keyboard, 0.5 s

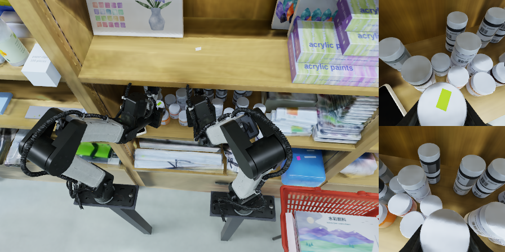R 1 838 554, -10 59 80, 99 -1 13, 47. L -154 837 557, 34 60 73, 91 0 -42, 47. Camera 946, -4 87 50, 100 4 0

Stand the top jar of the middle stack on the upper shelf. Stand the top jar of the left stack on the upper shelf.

R> a5 r13 s34 x44 L> a9 r14 s33 q1 x45
